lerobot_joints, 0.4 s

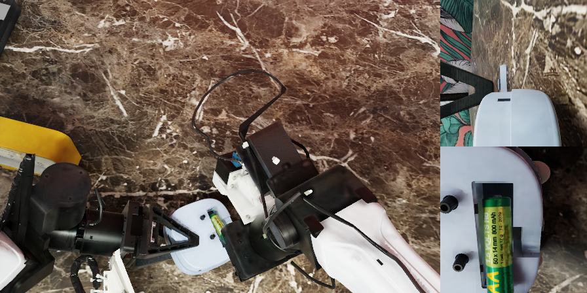R joints 43 106 70 -50 -22 6, 204 -21 53, -21 32 -92, 58 -72 -38, 0. L joints -28 102 11 61 48 104, 199 56 44, 16 -93 -33, -22 29 -93, 38. Camera 124 -13 754, 30 8 -95, 25 -97 0
{"right_j1.pos": 42.8, "right_j2.pos": 105.7, "right_j3.pos": 70.3, "right_j4.pos": -50.3, "right_j5.pos": -21.8, "right_j6.pos": 5.6, "right_grip.pos": 0, "left_j1.pos": -27.8, "left_j2.pos": 101.8, "left_j3.pos": 11.3, "left_j4.pos": 60.8, "left_j5.pos": 47.9, "left_j6.pos": 103.9, "left_grip.pos": 40}

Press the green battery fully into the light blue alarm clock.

{"right_j1.pos": 43.2, "right_j2.pos": 104.5, "right_j3.pos": 69.6, "right_j4.pos": -48.8, "right_j5.pos": -21.7, "right_j6.pos": 6.0, "right_grip.pos": 0, "left_j1.pos": -27.8, "left_j2.pos": 102.2, "left_j3.pos": 11.4, "left_j4.pos": 59.1, "left_j5.pos": 47.3, "left_j6.pos": 103.9, "left_grip.pos": 23}
